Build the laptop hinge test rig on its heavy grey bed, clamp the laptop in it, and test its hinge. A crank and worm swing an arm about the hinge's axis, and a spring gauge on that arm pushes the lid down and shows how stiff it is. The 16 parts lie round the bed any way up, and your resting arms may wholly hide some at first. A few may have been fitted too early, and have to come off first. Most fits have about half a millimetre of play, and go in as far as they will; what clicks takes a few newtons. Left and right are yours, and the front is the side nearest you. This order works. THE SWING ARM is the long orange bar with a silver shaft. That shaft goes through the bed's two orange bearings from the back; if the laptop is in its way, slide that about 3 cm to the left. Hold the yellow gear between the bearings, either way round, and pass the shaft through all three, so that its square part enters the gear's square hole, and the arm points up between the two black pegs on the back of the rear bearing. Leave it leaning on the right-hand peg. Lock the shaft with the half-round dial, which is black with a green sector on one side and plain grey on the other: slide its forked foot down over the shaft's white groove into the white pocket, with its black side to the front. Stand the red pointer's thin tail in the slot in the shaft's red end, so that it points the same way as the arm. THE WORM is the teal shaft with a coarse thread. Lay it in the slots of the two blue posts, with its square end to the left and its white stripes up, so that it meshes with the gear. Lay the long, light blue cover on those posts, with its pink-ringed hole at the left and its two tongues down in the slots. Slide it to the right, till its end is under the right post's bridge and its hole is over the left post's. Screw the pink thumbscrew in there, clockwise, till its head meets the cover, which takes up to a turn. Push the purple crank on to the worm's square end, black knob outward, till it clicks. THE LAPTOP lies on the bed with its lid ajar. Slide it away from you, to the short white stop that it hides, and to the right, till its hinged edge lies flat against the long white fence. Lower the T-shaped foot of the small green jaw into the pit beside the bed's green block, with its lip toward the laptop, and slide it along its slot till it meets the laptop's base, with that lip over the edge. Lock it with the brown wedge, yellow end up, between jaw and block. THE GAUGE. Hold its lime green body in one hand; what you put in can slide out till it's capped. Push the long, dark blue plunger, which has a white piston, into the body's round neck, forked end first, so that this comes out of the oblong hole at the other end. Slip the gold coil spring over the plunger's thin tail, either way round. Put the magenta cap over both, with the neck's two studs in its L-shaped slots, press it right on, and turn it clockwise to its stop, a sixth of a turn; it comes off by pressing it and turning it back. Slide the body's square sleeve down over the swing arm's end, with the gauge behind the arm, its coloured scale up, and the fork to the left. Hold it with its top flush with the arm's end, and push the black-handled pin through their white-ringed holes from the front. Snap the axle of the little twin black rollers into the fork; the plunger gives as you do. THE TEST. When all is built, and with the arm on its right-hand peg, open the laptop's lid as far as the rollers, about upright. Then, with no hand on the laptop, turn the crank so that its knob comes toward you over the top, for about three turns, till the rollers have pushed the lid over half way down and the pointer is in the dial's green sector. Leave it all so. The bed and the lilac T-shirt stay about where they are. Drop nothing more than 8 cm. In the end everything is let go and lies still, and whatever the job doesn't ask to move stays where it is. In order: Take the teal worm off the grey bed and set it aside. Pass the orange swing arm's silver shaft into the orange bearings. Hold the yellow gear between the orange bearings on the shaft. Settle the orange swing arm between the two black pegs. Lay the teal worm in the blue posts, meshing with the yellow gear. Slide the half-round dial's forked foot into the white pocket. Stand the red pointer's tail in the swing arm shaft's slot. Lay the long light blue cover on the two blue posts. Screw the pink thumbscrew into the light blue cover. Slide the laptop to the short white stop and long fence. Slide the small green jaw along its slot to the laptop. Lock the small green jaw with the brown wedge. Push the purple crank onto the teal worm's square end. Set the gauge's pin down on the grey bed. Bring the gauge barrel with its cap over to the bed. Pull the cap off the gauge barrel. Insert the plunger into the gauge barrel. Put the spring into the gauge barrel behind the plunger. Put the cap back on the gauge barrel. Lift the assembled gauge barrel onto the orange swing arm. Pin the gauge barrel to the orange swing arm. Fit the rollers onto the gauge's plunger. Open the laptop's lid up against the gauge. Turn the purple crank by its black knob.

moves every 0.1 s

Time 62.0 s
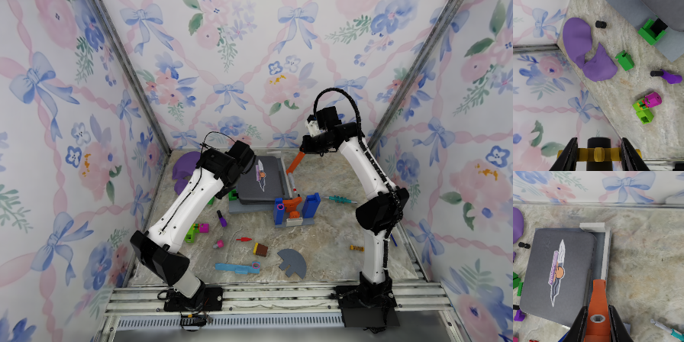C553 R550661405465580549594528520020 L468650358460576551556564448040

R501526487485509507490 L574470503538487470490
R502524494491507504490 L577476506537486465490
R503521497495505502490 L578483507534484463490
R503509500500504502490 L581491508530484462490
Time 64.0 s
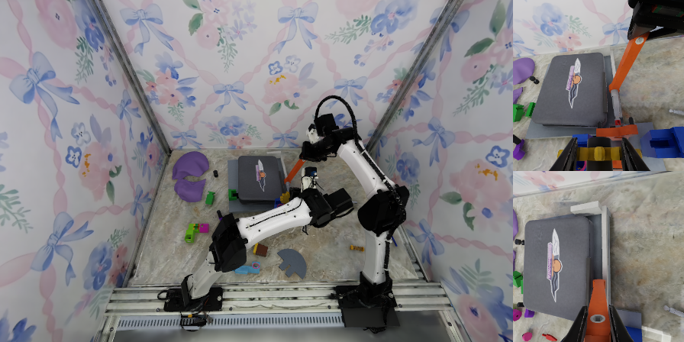C553 R550669402464583542593535510020 L540664359482551584598519509040

L500494499
L500495499
L500496499
L500496500
L500497500
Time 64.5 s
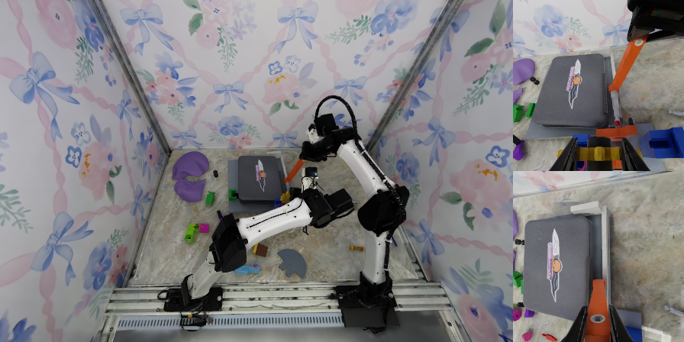C553 R550669402464583542593535510020 L540663359482550585598519509040

L500497500
L499498500
hold
L499498500
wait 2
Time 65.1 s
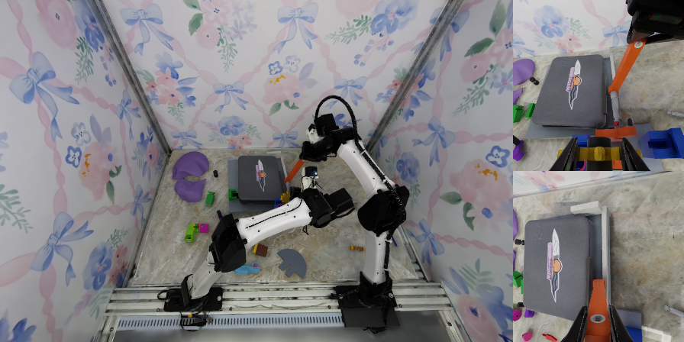C553 R550669402464583542593535510020 L540662359483550585598518509040

hold
hold
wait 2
L501504500500500498490
L503506500500500495490
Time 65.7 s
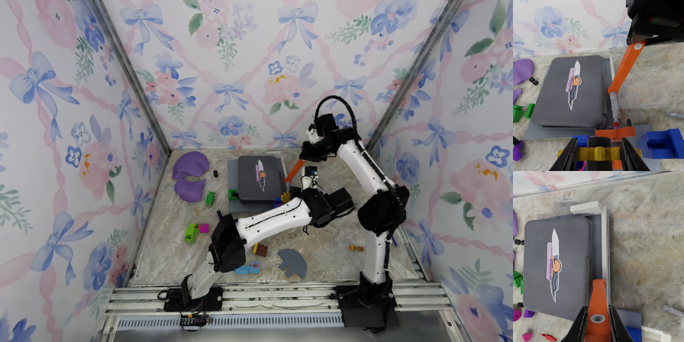C553 R550669402465584542593535510020 L540662359483550585598517510040

L504511501501500491490
L505515502501499487490
L508522504501499485490
L512527506501499483490
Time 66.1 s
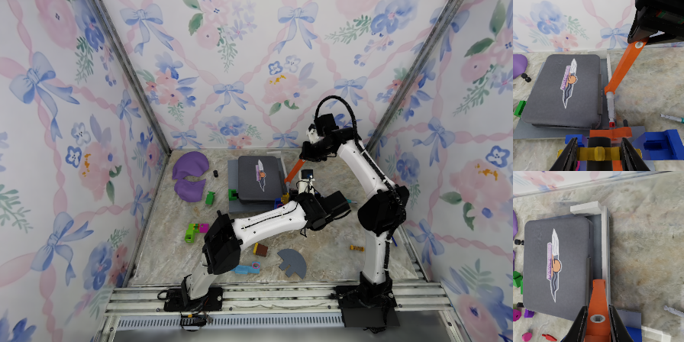C553 R550669402465584542593535510020 L540665359487548587599508511040

L514532508500500488490
L514535510499500492490
L512536510498500497490
L510541510497501502490
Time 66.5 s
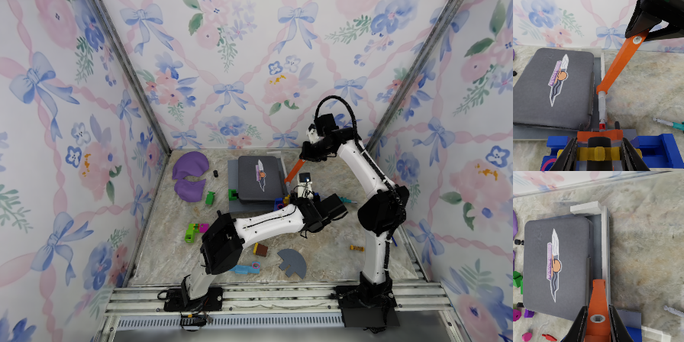C553 R550669402465584542593535510020 L542670361490547588599499512040

L510550506496501507490
L511557503495502511490
L509551501495502511490
L505546500496502510490
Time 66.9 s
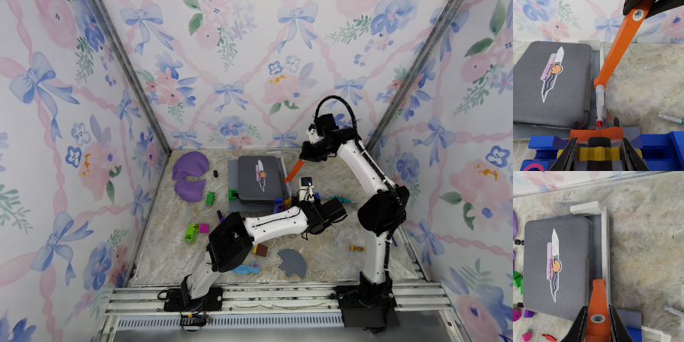C553 R550669402465584542593535510020 L544679362488548587599504511040

L503540501497501508490
L502539501497501508490
L502537501497501508490
L501537501497501508490
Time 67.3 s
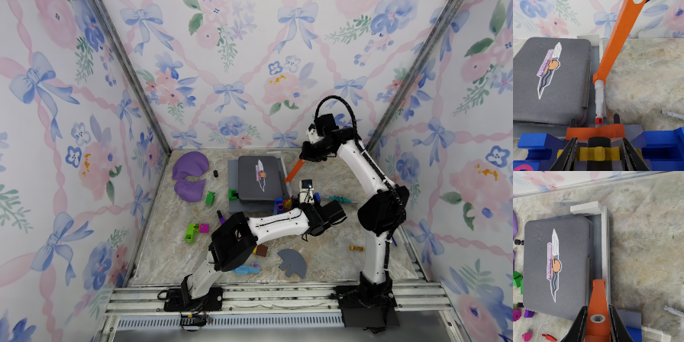C553 R550669402465584542593535510020 L544683362487548587599506511040

L501535501498500508490
L501535501498500508490
L500535500498500507490
L500533500498500507490
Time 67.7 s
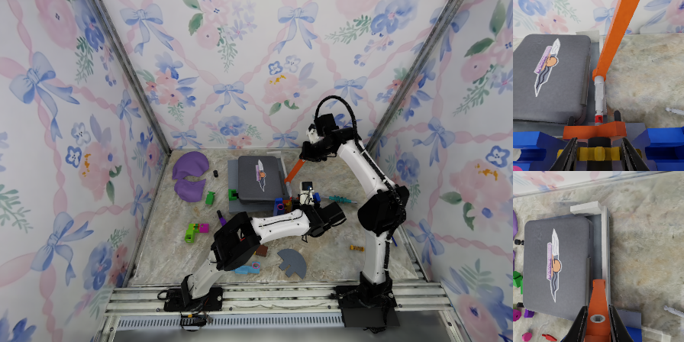C553 R550669402465584542593535510020 L545686362486548586599508511040

L500531500498500506490
L500529500498500506490
L500528500498500506490
L500526500498500506490
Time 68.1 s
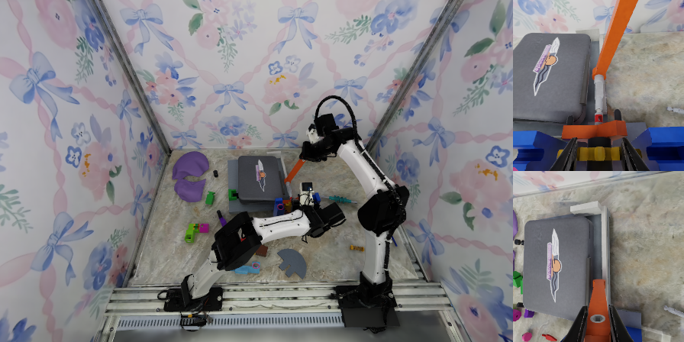C553 R550669402465584542593535510020 L545687362486548586599509511040

L500526500498500506490
L500526500498501506490
L500525500498501506490
L499521499498501505490
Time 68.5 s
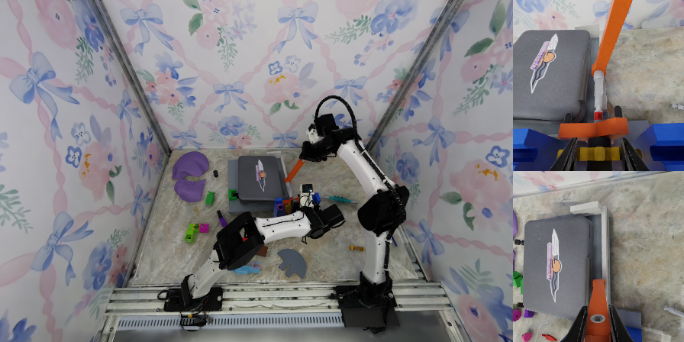C553 R550669402465584542593535510020 L545692363485549586599511511040

L499514499499500504490
L499505499
hold
hold
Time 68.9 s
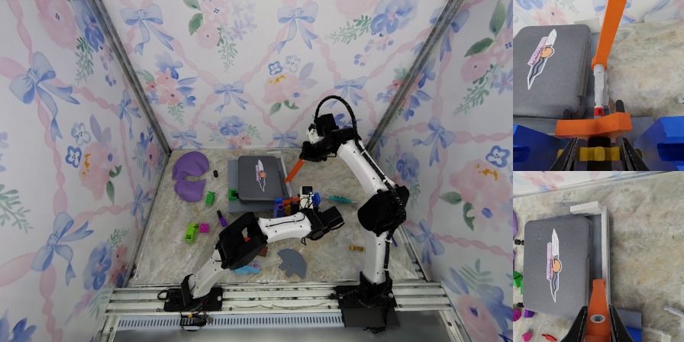C553 R550669402465584542593535510020 L545694363484549586598514511040

hold
R497502500501499500490 L498499500498500500490
R494503500501498500490 L497500502497499500490
R494502500 L497500502497499500490
R495497501502498500490 L498500501496499500490
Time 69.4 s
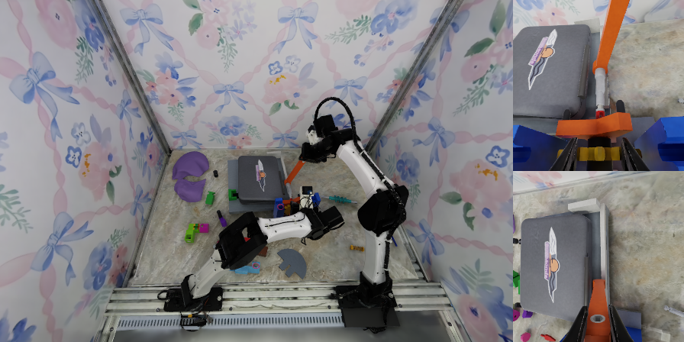C553 R550671402465584541593534510020 L544694363484549586598514511040

R497496501 L499501501496499500490
R497497501 L500501500496499499490
R497497501 L500502500496499498490
R497497501 L500502500497499498490
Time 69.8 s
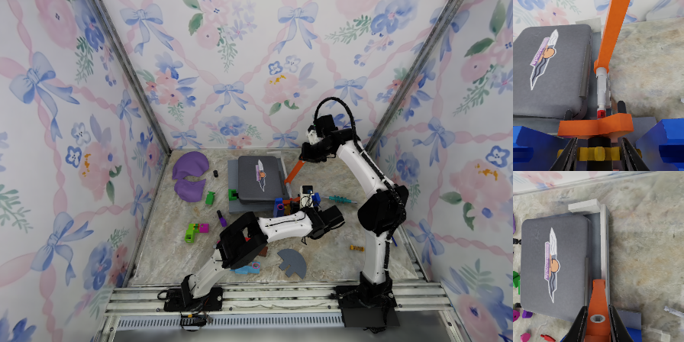C553 R550671402465584542593534510020 L544694363482550585598515511040

R497497501 L501502500497500498490
R497497501 L501502499
R498497500 L501502499
R498497500 L501501499
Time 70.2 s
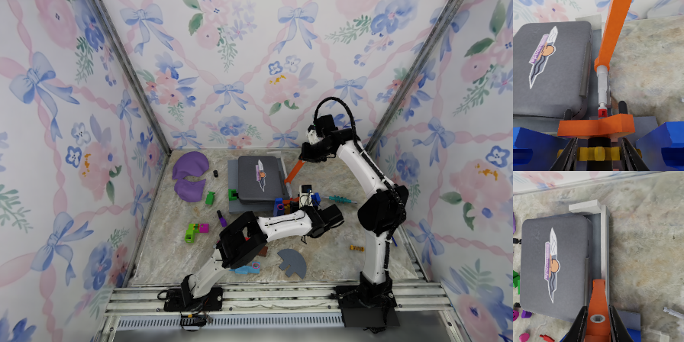C553 R550671403465584542593534511020 L544694363483552584598514512040

R498498500
R498498500
R498498500
R499498500
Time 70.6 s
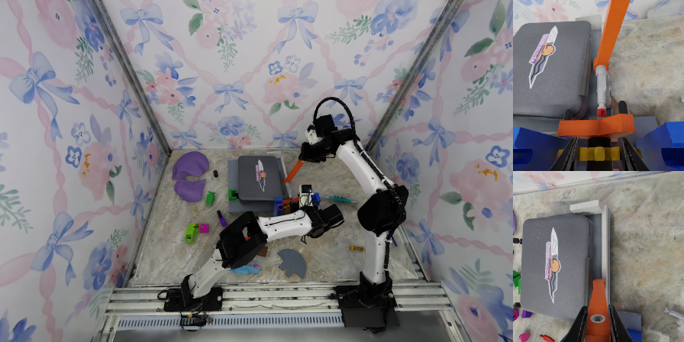C553 R550671403464584542593534511020 L544694363483552584598514512040

hold
R500498500
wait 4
L501502500
L501502500
L501502500
L501502500
hold
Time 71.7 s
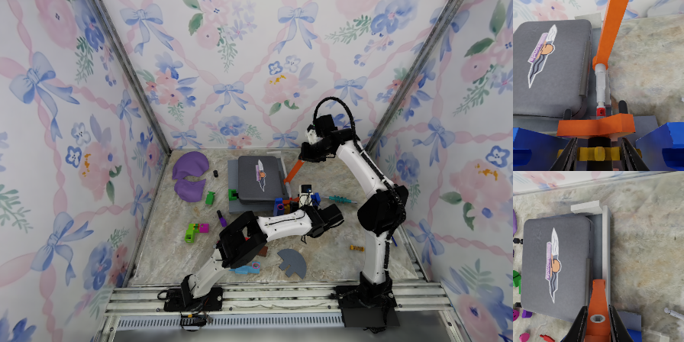C553 R550670403464583542593534511020 L544694363483552583598514511040

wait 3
R502499500
R504499501501501501490
R503499497
R501499494500500501490
R502500490
R502498489
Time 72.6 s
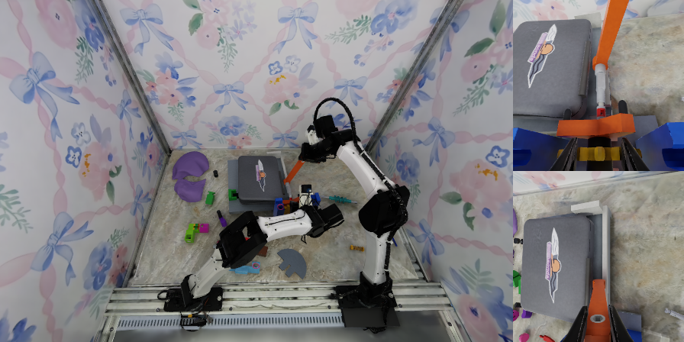C553 R550670402464583542593534512020 L544694363483553583598514511040

R502499488
R501498488
R500499491
R500500494
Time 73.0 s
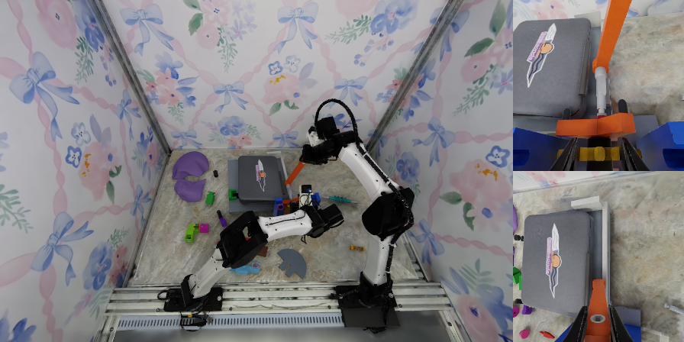C553 R550670400464583543593534512020 L544695363483553583598515511040

R500501496
R500502496 L500498500
R501502496 L500498500
R500500497 L500498500
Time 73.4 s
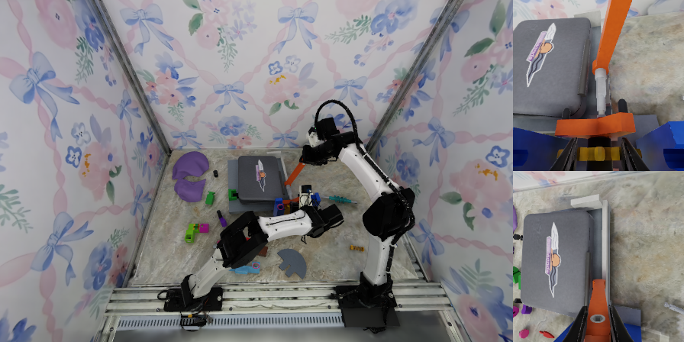C553 R550670399464583542593534512020 L544695363483553583598515511040

R500499498 L500498500
hold
L500498500
L499498500
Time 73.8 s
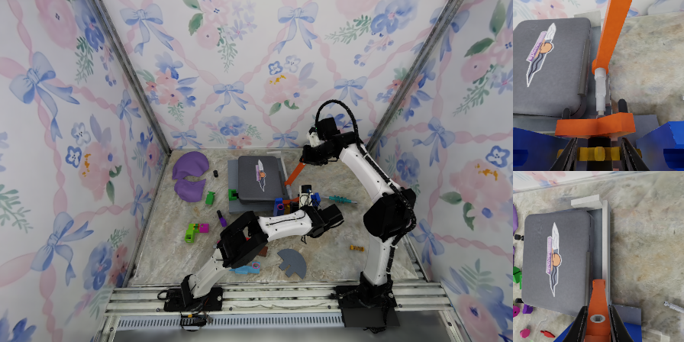C553 R550670399464583542593535511020 L544695363483553583598515511040

hold
hold
hold
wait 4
L499498500
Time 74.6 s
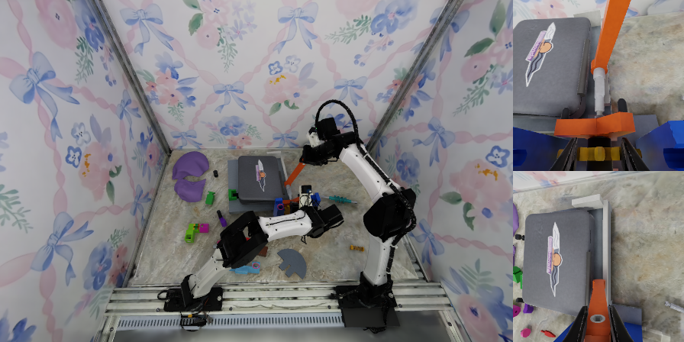C553 R550670399464583542593535512020 L544696363483553583598514511040

L499498500
L499498500
L499497500
L499497500
L499497500
L499498500
L499498500
L499498500
R500501500500500499490 L499498500
R501501497 L499498500
R501501494 L499498500
R501500491 L499498500
R501496489 L500498500
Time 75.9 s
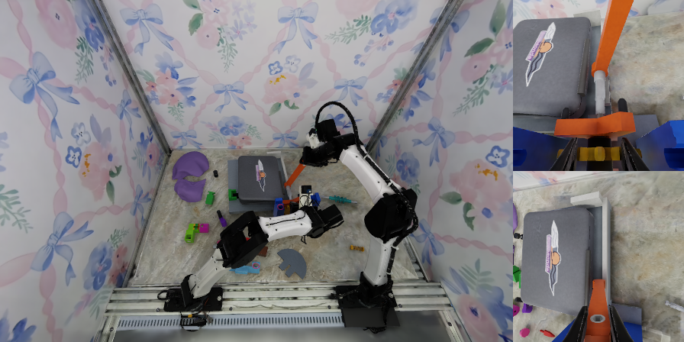C553 R551671398464583543593535512020 L544696363483553583598514511040

R501496487 L500498500
R501497485 L500498500
R502499484 L500497500
R502500482 L500498500
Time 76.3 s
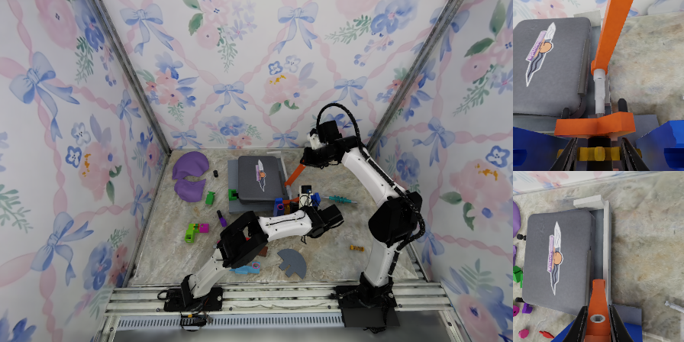C553 R551669396463581546593535513020 L544696363483553583598514511040

R501502483496500499490 L500498501
R501503485495500498490 L500498501
R501505486495500498490
R501506486494500498490
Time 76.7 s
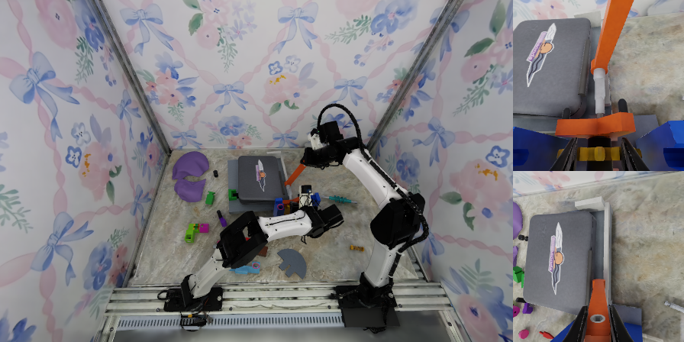C553 R551668396463580547593535513020 L544695363483552583598514511040

R501506487494500498490
R501506487494500498490
R501506487494500499490
R501505487494500499490
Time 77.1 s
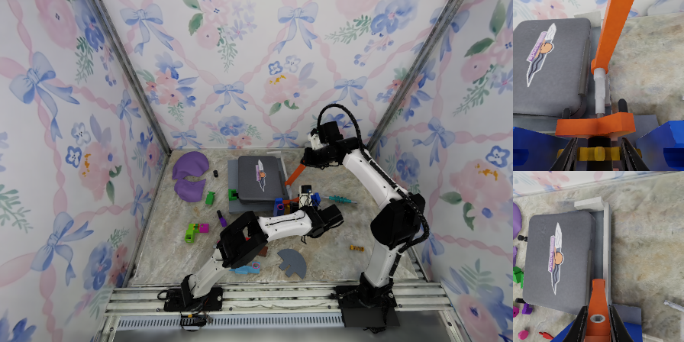C553 R551668395464580547593534513020 L544695363483552583598514511040

R501506488494499499490
R500506490495499499490
R500506491496499500490
R500506492496499500490
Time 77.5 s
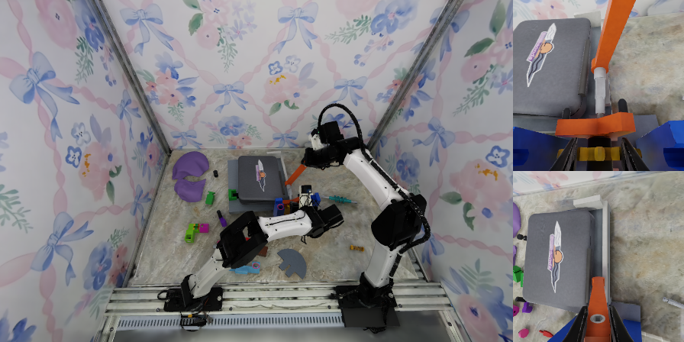C553 R551668394464581547593534512020 L544695363483552583598514511040

R499506493496499500490
R499507494496499500490
R499506496
R500501505
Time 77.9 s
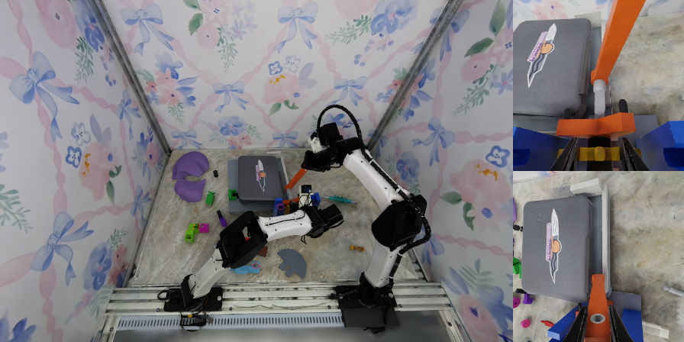C553 R551670391465584541593534511020 L544695363483552583598514511040

R500499508503500500490
R500500508
R500500507
R500499507
R500500507
R500500507
R500500507
R500499507
R500499507
R500499507 L501501500500500500514
R500499506
